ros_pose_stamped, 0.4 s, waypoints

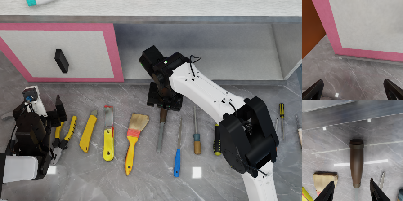R 359 -40 57, 5 5 -100, -16 -99 -6, 57. L 361 339 84, 92 22 -34, 20 -98 -8, 96. Camera -1 -9 879, 42 1 -91, 0 -100 -1
right_pose: {position: {x: 0.3594, y: -0.0399, z: 0.0568}, orientation: {x: -0.996, y: 0.081, z: -0.023, w: 0.028}}
right_gripper: {position: 0.0569}
left_pose: {position: {x: 0.3613, y: 0.3393, z: 0.0841}, orientation: {x: -0.816, y: -0.062, z: -0.568, w: 0.090}}
left_gripper: {position: 0.0956}

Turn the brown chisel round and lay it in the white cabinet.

right_pose: {position: {x: 0.3721, y: -0.0488, z: 0.0360}, orientation: {x: -0.998, y: 0.070, z: 0.002, w: 0.003}}
right_gripper: {position: 0.0566}
